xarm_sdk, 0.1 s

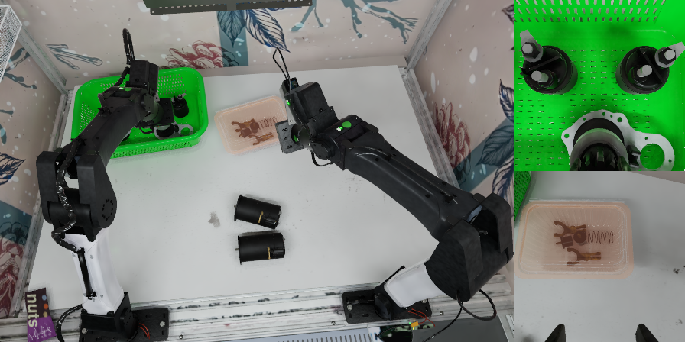R 389 -114 193, 63 18 -76, 27 -96 0, 50. L 531 232 90, 46 5 -89, 10 -100 0, 25. Camera -43 -7 847, 45 -3 -89, -8 -100 -1
right.set_servo_cartesian([389.0, -114.0, 193.5, 180.0, -40.8, 15.8])
right.set_gripper_position(455)
left.set_servo_cartesian([531.3, 232.2, 90.1, -179.9, -27.7, 5.5])
left.set_gripper_position(229)

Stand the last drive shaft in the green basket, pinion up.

right.set_servo_cartesian([389.1, -114.2, 193.5, 180.1, -40.7, 15.7])
right.set_gripper_position(454)
left.set_servo_cartesian([533.1, 232.2, 94.3, -180.1, -28.4, 5.9])
left.set_gripper_position(0)
